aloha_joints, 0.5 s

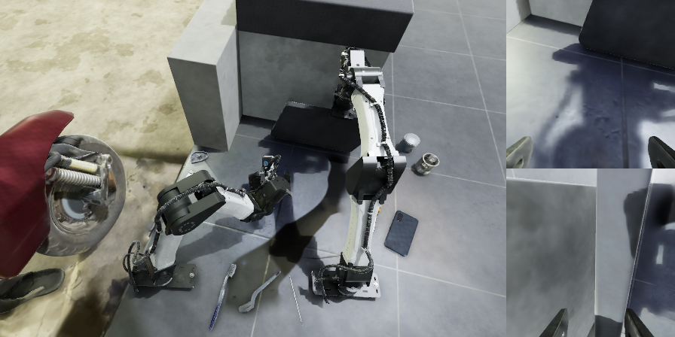R joints 3 127 140 -77 6 104, 510 -266 236, 44 -7 -90, -88 18 -44, 45. L joints -57 117 55 27 -43 -36, 353 -50 64, 90 -13 -42, -6 -98 17, 94. Camera -144 -11 906, 52 3 -85, 5 -100 -1
[-0.991, 2.041, 0.957, 0.471, -0.743, -0.632, 1.00, 0.060, 2.223, 2.452, -1.351, 0.097, 1.807, 0.48]

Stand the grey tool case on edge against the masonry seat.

[-0.991, 2.041, 0.957, 0.471, -0.743, -0.632, 1.00, 0.061, 2.260, 2.488, -1.396, 0.094, 1.810, 0.47]
